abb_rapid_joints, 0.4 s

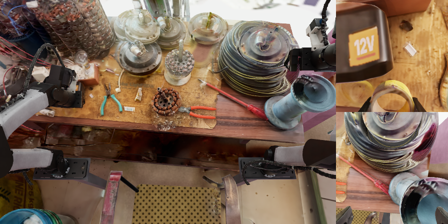R joints -12 78 98 -85 -5 -11, 276 -443 308, 44 0 -90, 0 -100 0, 93. L joints -10 76 41 -36 -3 -9, 266 360 62, 33 -1 -94, -1 -100 1, 44. Camera -149 -19 909, 40 0 -92, 0 -100 -1
T_ROB_R: MoveAbsJ [-11.8,77.8,98.4,-84.5,-5.0,-10.5], vmax, fine, tool0;
T_ROB_R: g_MoveTo 93.2;
T_ROB_L: MoveAbsJ [-10.3,75.6,40.9,-36.3,-3.1,-9.2], vmax, fine, tool0;
T_ROB_L: g_MoveTo 43.7;

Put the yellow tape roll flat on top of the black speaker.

T_ROB_L: MoveAbsJ [1.5,76.6,54.4,-52.6,0.2,1.7], vmax, fine, tool0;
T_ROB_L: g_MoveTo 0.0;
